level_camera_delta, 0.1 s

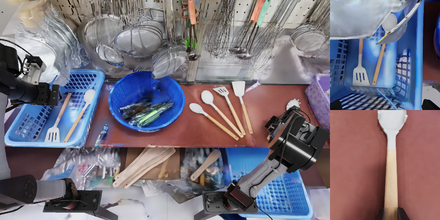R 571 802 457, 50 68 54, 73 1 -68, 16. L -395 519 397, -2 87 48, 100 3 0, 92. Camera 825, 1 83 56, 100 -2 0

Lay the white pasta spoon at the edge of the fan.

R502504497498501500484 L500500500
